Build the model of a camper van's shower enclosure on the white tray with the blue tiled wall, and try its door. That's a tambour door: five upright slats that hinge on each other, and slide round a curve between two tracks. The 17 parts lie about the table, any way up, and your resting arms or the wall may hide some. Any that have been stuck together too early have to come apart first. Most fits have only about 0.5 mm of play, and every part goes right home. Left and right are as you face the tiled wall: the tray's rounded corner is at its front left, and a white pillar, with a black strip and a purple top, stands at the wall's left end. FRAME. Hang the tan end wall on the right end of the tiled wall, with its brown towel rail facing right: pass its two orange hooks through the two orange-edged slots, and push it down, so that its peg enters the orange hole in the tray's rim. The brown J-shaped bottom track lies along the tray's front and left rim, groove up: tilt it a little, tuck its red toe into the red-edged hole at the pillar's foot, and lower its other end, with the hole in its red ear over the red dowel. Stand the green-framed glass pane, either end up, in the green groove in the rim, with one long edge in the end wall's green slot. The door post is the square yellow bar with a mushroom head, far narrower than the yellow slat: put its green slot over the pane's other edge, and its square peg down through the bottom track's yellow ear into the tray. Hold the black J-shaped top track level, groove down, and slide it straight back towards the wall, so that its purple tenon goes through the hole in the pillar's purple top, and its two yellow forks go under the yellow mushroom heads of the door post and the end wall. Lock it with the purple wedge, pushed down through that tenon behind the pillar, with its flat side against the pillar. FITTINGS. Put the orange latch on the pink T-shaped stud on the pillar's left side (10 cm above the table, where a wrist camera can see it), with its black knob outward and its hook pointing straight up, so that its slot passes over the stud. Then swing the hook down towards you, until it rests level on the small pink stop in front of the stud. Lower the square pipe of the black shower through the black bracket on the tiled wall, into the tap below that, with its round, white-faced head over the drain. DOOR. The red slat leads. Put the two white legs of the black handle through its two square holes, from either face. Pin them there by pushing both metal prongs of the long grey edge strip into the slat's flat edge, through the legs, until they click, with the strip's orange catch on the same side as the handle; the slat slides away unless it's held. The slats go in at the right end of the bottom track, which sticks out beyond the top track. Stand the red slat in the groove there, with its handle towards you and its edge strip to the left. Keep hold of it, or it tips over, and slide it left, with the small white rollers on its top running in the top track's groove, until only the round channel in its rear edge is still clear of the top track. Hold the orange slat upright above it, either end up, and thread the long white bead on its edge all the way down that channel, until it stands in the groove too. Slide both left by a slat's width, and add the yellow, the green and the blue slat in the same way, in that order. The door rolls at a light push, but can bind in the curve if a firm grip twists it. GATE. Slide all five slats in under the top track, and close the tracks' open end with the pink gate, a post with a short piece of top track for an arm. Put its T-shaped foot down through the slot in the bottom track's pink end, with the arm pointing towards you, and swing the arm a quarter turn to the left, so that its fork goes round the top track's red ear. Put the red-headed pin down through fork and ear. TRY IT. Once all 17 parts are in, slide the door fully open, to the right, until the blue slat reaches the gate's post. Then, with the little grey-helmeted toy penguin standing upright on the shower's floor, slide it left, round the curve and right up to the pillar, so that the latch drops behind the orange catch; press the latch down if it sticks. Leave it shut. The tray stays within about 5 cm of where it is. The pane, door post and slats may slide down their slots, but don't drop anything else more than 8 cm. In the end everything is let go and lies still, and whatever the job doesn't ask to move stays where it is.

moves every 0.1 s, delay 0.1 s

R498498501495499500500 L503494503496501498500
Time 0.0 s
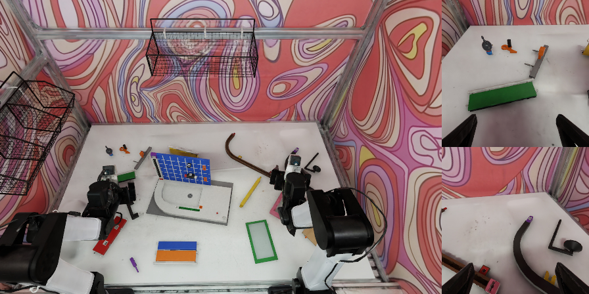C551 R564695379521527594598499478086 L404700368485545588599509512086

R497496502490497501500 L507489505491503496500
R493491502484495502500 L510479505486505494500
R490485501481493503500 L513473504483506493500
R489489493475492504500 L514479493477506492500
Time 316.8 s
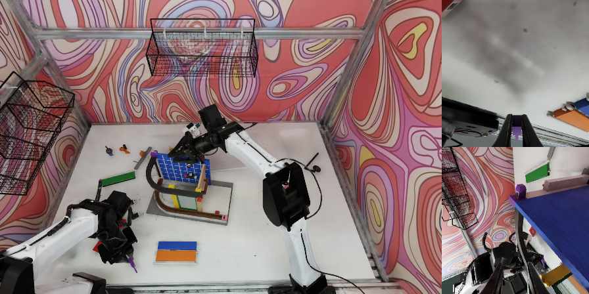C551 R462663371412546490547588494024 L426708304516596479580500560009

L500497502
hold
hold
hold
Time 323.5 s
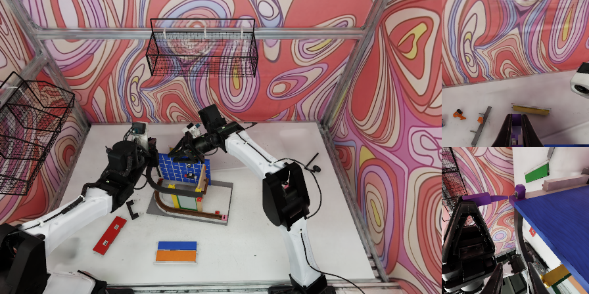C551 R462663372412546489547588493024 L441658383512526596599506486009

L496508500
L496505501
L496503501
L496500501
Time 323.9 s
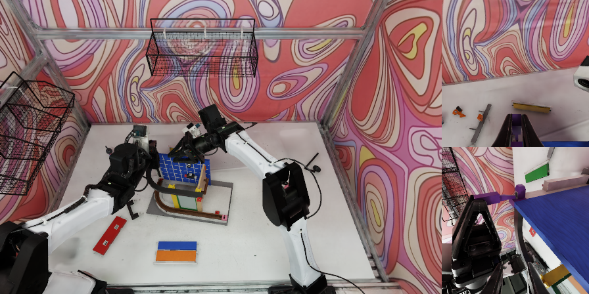C551 R462663372412546489547588493024 L441660383512526596599506486009

L497499500
L497500500
L496500500
L497500500
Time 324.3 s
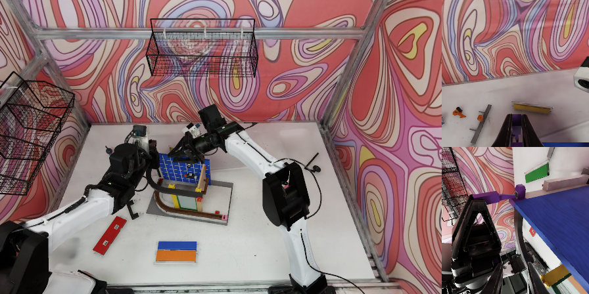C551 R462663372412546489547588493024 L441660383511526596599506487009

L498500500
hold
hold
hold
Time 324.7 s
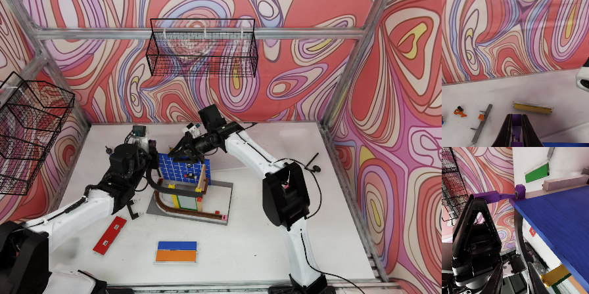C551 R462663372412546489547588493024 L440660383511526596599506487009

hold
L499500500
L497501500500499500492
L497503499
L498503499
L499504500
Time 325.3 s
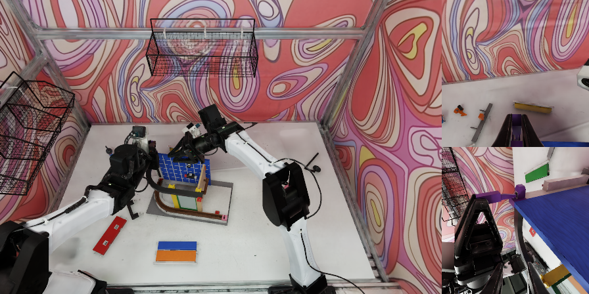C551 R462663372412546489547588493024 L440661382510526596599506488009

L499504500
L499505500
L499506501
L500507501
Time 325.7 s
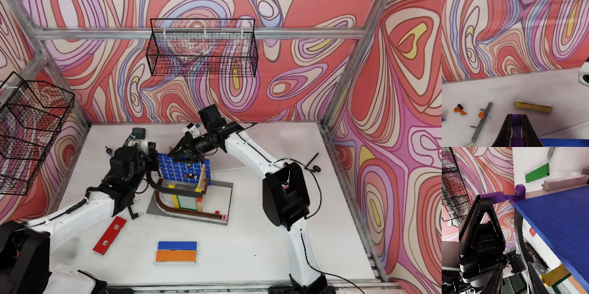C551 R462663372412546489547588493024 L440662382510526596599505488009

L500508501
L500506501
L500504501
L500502501
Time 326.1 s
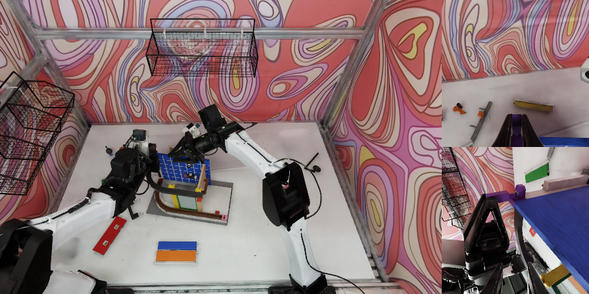C551 R462663372412546489547588493024 L440663382510526596599505488009

L500502501
L500502501
L500502501
L500502501
hold
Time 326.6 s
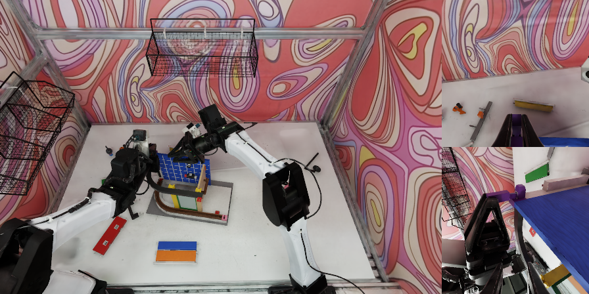C551 R462663372412546489547588493024 L440664382510526596599505488009

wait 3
L500502500
L500504501
L500506501
L499509500
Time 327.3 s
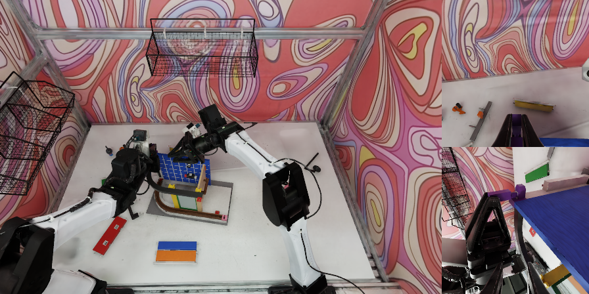C551 R462663372412546489547588493024 L440664382510525596599505488009

L500511500
L500513500
L500516500
L500519501
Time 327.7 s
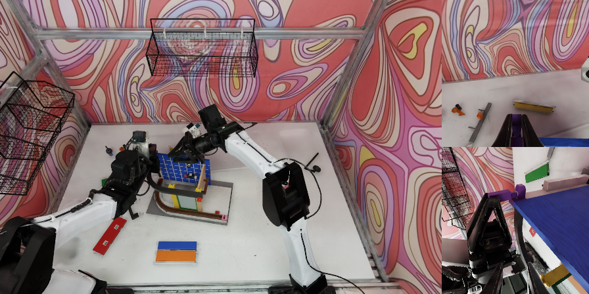C551 R462663372412546489547588493024 L440664382510522597599505488009

L500518501497500501492
L500518501496500501492
L500518501495500501492
L500518501495501502492
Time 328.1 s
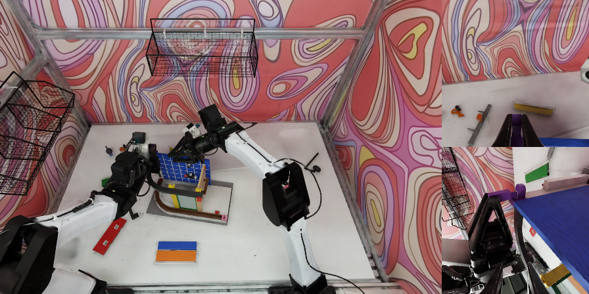C551 R462663372412546489547588493024 L440664382510521597599504489009

L500518501495501502492
L500518501495501502492
L500518501495501502492
L500518501495501502492
L500518501495501502492
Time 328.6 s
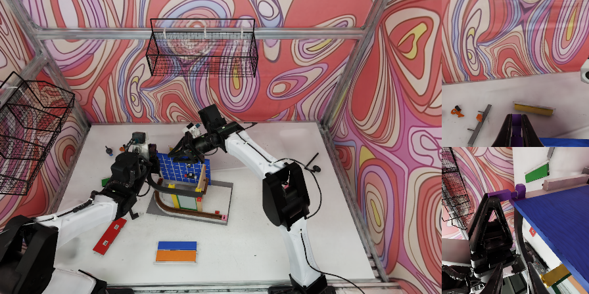C551 R462663372412546489547588493024 L440664382510520597599504489009

L500518501495501502492
L500518501494501502492
L500518501494501502492
L500518501494501502492
L500515501494501502492
L500512501494500502492
L500510501494500502492
L500507501494501502492
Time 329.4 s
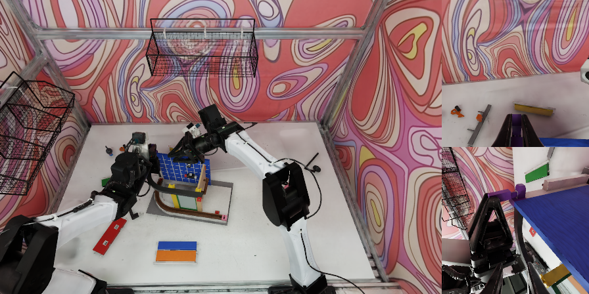C551 R462663372412546489547588494024 L440665382510521597599504489009

L500501501495501502492
L500496501496501501492
L500495501
L500495500
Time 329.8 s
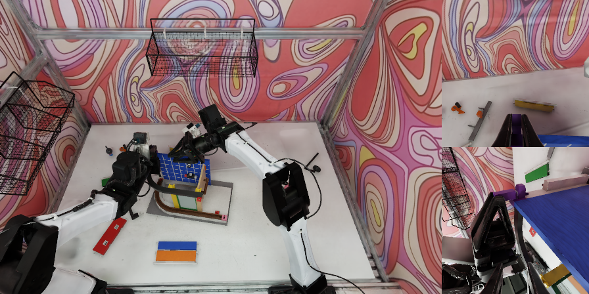C551 R462663372412546489547588494024 L440666382510525596599505488009

L500494500
L499494500
L500494500
L500494500
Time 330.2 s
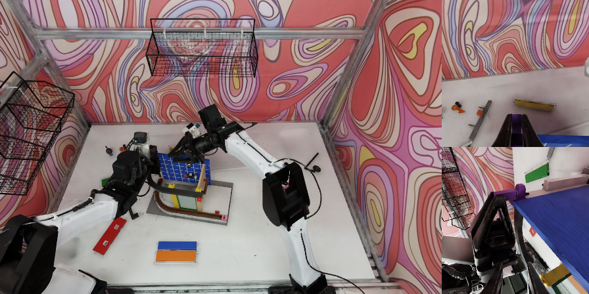C551 R462663372412546489547588494024 L440666382510526596599505488009

L499494500
L499494500
L499494500
L500494499
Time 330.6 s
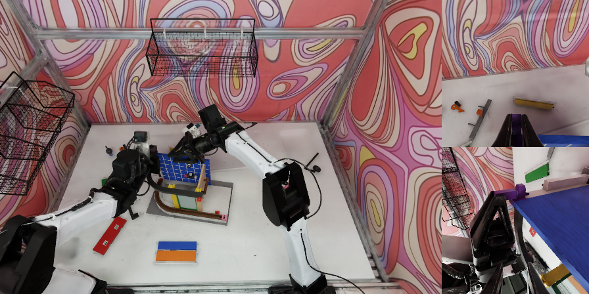C551 R462663372412546489547588494024 L440666382511527596599505487009

L500494499
L500494499
L499494499
L501496499
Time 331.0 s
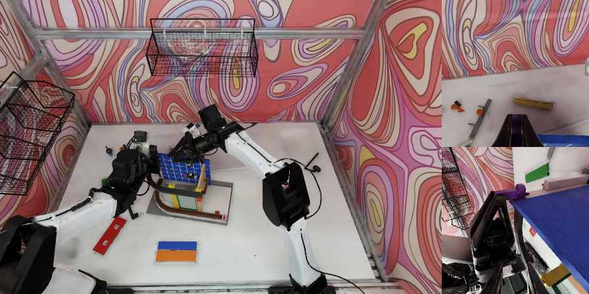C551 R462663372412546489547588494024 L440666382511528596599505487009

L502498499
L502500500
L502502500
L502503500501500500492
L502505500
L502507500
L503509500
L503509500
L503508500
L502508500
L502508500
L501508500
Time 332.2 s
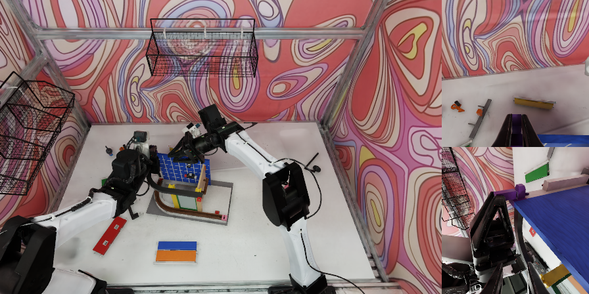C551 R462663372412546489547588494024 L440666382511526596599505488009

L501508501
L501509501
L500508501
L500507501
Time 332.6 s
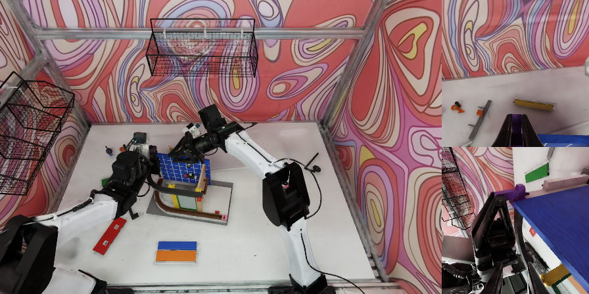C551 R462663372412546489547588494024 L440667382510525596599505488009

L501505501
L502505501
L502505501
L502505500
L503505500
L503505500497501500492
L502505500
L502505501
L502505501
L502505500
L501505501
L501502500499501501514
L500500500500500500508
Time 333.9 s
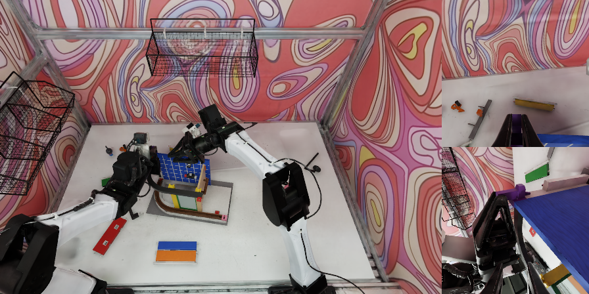C551 R462663372412546489547588494024 L440667382509526596599505489015

L501500500500500500506
L500495499
L500492499
L500492499
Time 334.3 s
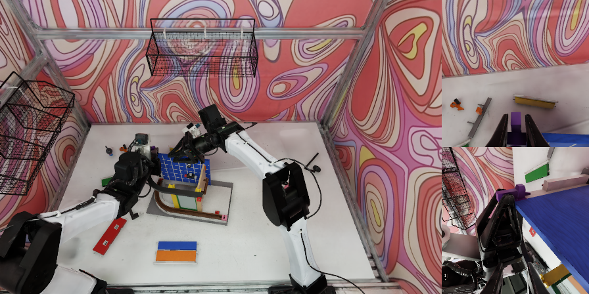C551 R462663372412546489547588494023 L440669382509527596599505489017

L500492499
L500492499
L500493499
L500493499
L500493499
L500493499
L500495499
L499498500
hold
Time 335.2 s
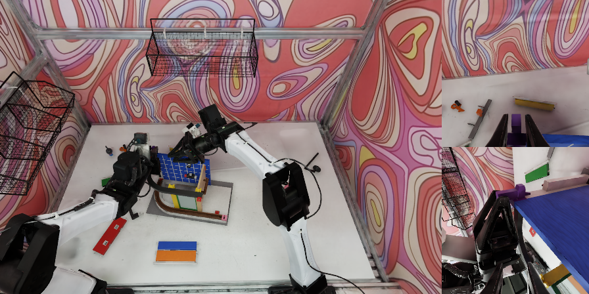C551 R462663372412546489547588494023 L440667382510525596599505489017

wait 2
R514497497501501497500 L499498491
R529495493501503493500 L498496482
R527494493501503494500 L497498483
R537491492503505492500 L491501482497498499500
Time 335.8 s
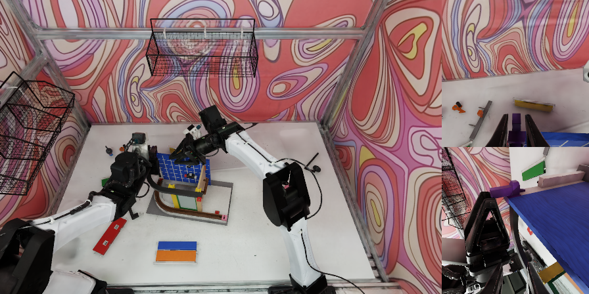C551 R465665370414550488551586492023 L440662379511522597599503488017

R543487494506506491500 L485505484495494499500
R550490492506506489500 L480506481493492498500
R553491492507506487500 L475508488492489497500
R554496491507506486500 L471512497490487497500
